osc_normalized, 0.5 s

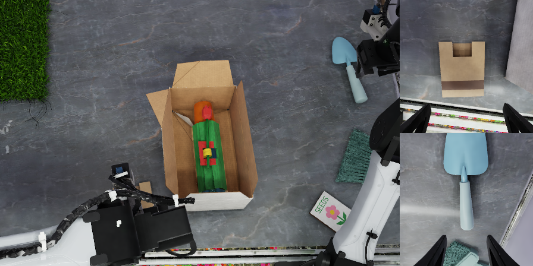R 444 -445 89, 0 -1 -100, 11 -99 1, 54. L 110 77 88, 31 2 -95, 19 -98 4, 92. Camera 0 -2 850, 36 -6 -93, -2 -100 5

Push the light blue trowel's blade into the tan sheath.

[0.000, 0.000, 0.000, 0.000, 0.000, 0.000, -0.16, -0.008, 0.037, -0.010, 0.025, 0.001, 0.011, -0.97]
